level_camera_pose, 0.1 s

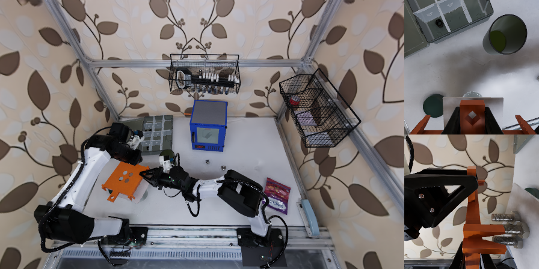R -270 699 337, -97 0 23, -1 100 -3, 15. L -312 693 413, 13 95 30, 95 -3 -31, 26. Camera 895, -1 78 63, 100 2 0
R433675334403500523499600497015 L422673353513595530595497469026

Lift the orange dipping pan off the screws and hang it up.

R433675334403500523499600497000 L422673353513595530595497469000
